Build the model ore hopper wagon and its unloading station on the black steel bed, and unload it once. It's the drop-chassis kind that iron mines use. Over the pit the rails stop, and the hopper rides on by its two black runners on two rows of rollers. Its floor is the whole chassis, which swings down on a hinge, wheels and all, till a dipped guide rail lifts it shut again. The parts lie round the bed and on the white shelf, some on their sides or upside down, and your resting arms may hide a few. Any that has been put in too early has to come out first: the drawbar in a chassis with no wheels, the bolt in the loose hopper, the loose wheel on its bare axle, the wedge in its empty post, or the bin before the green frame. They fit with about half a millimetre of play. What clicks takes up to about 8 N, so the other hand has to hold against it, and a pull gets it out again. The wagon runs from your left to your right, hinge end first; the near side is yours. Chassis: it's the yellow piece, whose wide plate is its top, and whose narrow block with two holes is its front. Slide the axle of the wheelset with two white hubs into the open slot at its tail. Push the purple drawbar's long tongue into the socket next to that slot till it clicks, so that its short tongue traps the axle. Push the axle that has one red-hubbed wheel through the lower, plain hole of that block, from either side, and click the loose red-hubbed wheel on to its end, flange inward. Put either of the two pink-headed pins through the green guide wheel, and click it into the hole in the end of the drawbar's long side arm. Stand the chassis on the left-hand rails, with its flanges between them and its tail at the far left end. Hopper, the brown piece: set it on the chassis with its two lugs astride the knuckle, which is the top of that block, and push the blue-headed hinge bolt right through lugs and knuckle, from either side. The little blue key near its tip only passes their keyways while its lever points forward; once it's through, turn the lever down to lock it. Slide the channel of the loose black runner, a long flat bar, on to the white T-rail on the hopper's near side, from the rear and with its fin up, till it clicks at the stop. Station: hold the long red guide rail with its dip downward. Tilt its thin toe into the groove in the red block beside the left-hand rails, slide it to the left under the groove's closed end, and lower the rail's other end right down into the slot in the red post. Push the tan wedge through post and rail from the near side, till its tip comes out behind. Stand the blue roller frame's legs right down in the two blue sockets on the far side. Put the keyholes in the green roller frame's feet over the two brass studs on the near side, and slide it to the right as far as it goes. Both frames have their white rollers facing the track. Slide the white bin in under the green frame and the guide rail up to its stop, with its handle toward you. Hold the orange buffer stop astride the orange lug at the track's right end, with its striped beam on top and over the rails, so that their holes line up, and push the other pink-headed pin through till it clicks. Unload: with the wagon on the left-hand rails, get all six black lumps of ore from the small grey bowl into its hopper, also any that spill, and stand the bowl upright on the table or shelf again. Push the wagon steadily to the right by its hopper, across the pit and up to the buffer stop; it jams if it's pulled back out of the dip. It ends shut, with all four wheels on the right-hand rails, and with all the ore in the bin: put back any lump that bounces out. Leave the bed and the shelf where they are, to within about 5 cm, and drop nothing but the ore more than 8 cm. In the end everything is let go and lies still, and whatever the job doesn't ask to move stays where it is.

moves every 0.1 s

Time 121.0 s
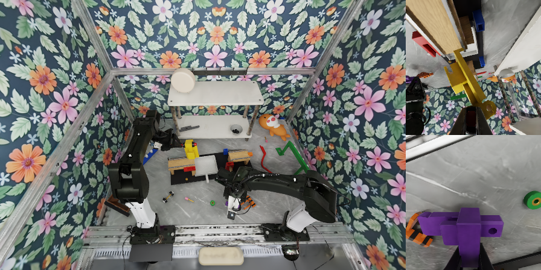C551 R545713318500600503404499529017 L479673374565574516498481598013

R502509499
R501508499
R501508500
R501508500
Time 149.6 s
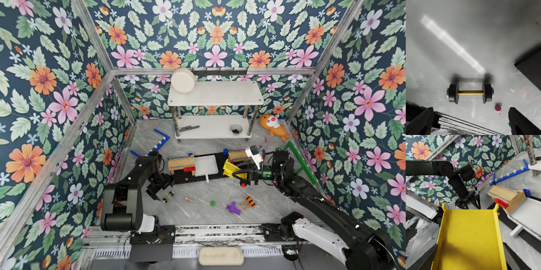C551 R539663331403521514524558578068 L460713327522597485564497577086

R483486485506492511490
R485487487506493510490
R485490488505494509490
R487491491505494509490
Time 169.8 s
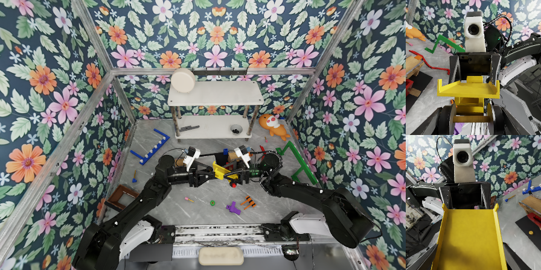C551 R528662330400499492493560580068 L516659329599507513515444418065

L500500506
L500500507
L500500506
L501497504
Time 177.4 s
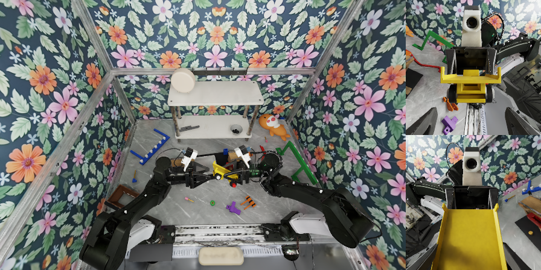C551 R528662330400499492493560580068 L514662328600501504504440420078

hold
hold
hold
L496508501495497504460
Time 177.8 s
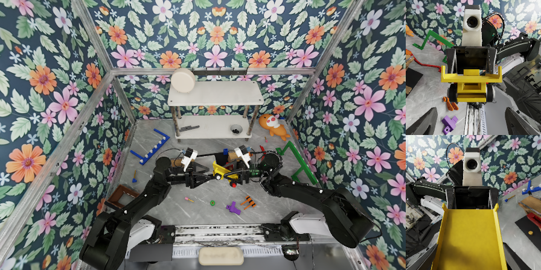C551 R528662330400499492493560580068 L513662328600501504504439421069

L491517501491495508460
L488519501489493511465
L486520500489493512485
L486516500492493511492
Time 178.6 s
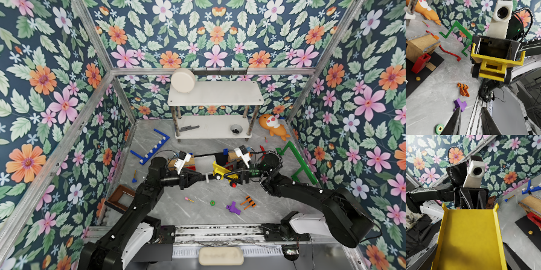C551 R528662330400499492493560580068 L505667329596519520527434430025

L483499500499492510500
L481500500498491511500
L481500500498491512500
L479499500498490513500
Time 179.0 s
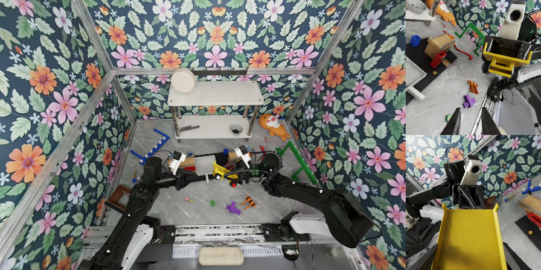C551 R528662330400499492493560580068 L499667329591528530541437435025

L477499499498490513500
L474500499498488515500
L472501499498487516500
L468499499498486517500
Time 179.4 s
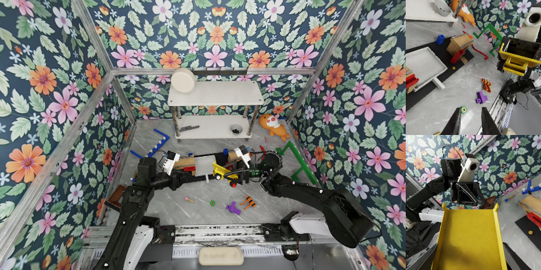C551 R528662330400499492493560580068 L491667330581540543558443442025

L465498500499485518500
L463495501500484519500
L463494501500483519500
L462493502500482519500
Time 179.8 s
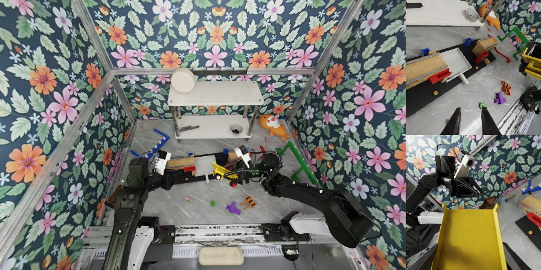C551 R528662330400499492493560580068 L480665332564551558577456454025

L460492503500482519500
L459490503501481519500
L459489504501481519500
L459488503501481519500
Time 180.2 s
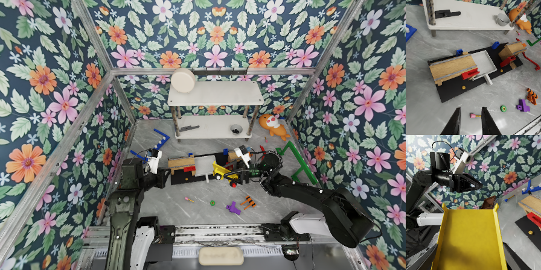C551 R528662330400499492493560580068 L468663334541560569591471472025

L458487503501480519500
L458485504502480520500
L459484505503481520500
L474487504505490517500
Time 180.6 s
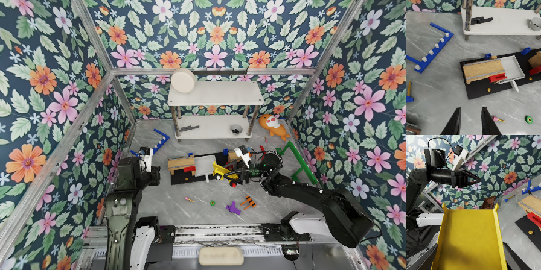C551 R528662330400499492493560580068 L457661335515564576599488490025

L488490504506498514500
L507500500506509510500
L521510498506517507500
L529519496504522504500
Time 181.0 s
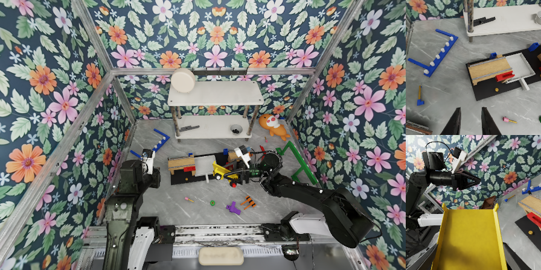C551 R528662330400499492493560580068 L458663334514562577599498483025

L534521496504525501500
L538517497505526499500
L541515497505528498500
L543513496506529498500
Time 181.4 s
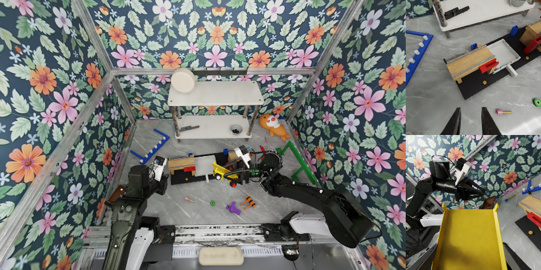C551 R528662330400499492493560580068 L468673332532562571592498461025

L542513495506528497500
L543513494506529497500
L543513494506529496500
L543513494506529496500
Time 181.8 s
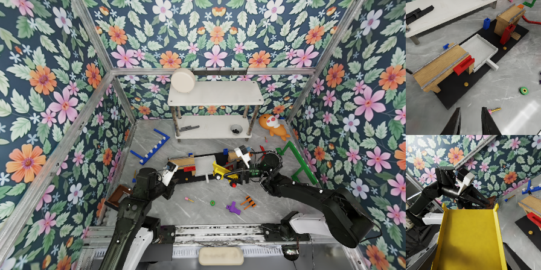C551 R528662330400499492493560580068 L478680329550560562579498438025

L543514494506529496500
L544515493505529496500
L543514493505529495500
L543513492506528495500
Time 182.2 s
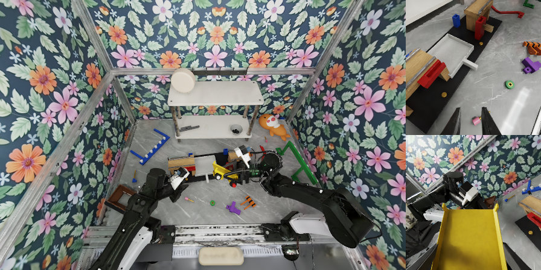C551 R528662330400499492493560580068 L489689327565559547560497420025

L543513492506528495500
L543512491507529494500
L543511492507529494500
L542511492507528493500
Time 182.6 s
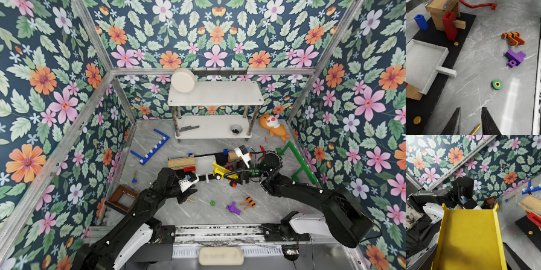C551 R528662330400499492493560580068 L500697324576559529538496408025

L542509491507529493500
L541506490508528491500
L541503489509528490500
L539497487509528488500
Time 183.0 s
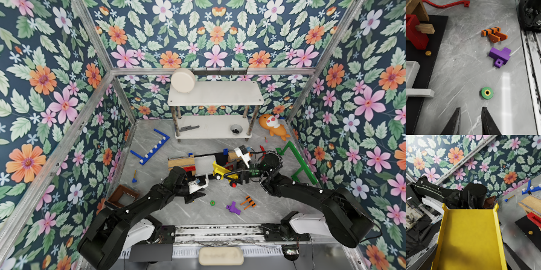C551 R528662330400499492493560580068 L510704322582556510515497401025

L537495485507528487500
L530496487504524490500
L527498490502520492500
L525498493502517493500
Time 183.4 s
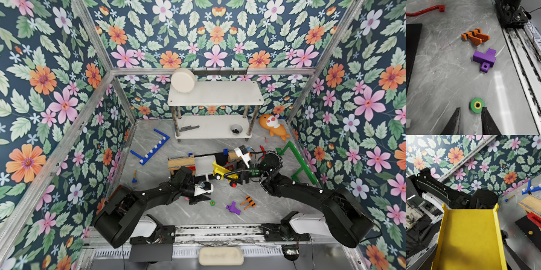C551 R528662330400499492493560580068 L517708319585553495496497400025

L524500492502517494500
L523501491502517495500
L523501491502518494500
L523501491501518494500
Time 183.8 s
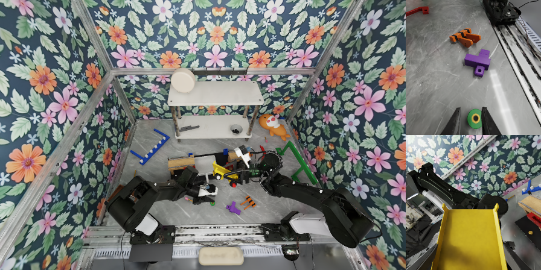C551 R528662330400499492493560580068 L522712317584552485483498401025

L523503489500518494500
L522503488500519495500
L519503487499518495500
L515501488499515495500
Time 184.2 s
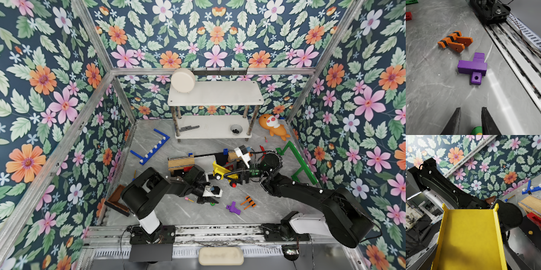C551 R528662330400499492493560580068 L527715316582551475470501405025

L511502489497512497500
L510502489496510498500
L511501492496509498500
L511501492496508498500
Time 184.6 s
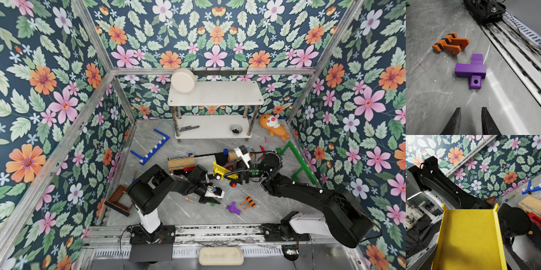C551 R528662330400499492493560580068 L529716316581551471464503407025

L511502492496508499500
L511502492495508499500
L509501492495507499500
L505500492495505499500
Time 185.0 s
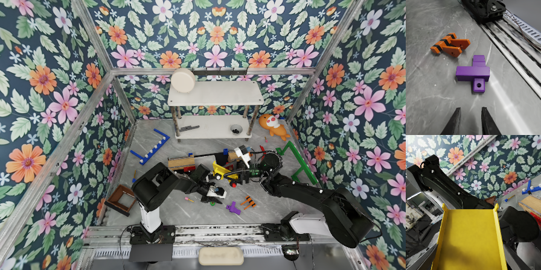C551 R528662330400499492493560580068 L532718317580551469462504408025

L503499490495505499500
L503498490495505499500
L503498490494505499500
L503498491494505499500
L502499492495504499500
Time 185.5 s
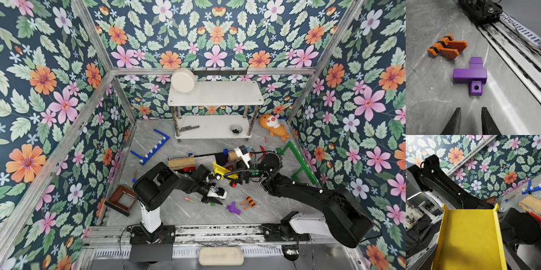C551 R528662330400499492493560580068 L532717315579550466459502409025

L501499495497502499500
L500499496
hold
hold
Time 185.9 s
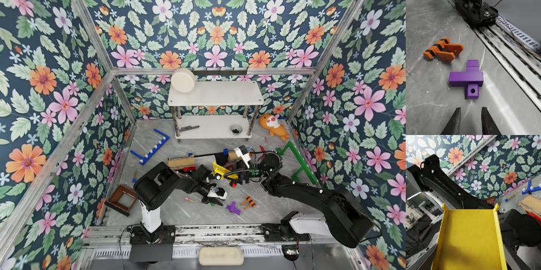C551 R528662330400499492493560580068 L533717314579549463458500409025

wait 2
L502501501
L505501501500499499500
L506502500
L507503500
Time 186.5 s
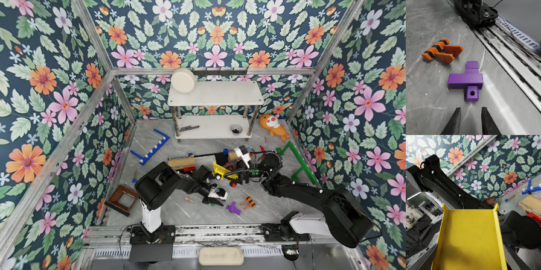C551 R528662330400499492493560580068 L534717314579548463457500410025

L506503500
L505504500
L505504500
L504505500
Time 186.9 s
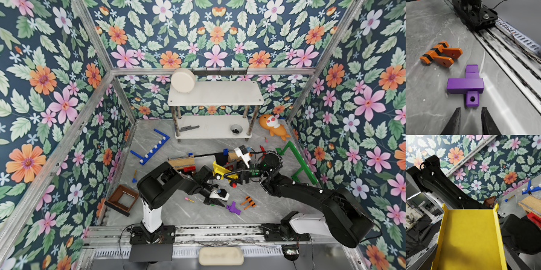C551 R528662330400499492493560580068 L535718313580547462457501410025

L504506500
L504507500
L504507500
L504507500
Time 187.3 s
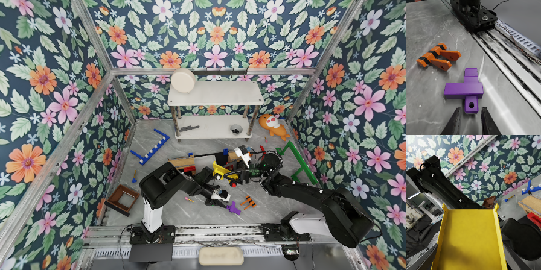C551 R528662330400499492493560580068 L537718312580546461456500410025

L503508501500497502500
L503508501501497502500
L503509501501497502500
L504508502502497502500
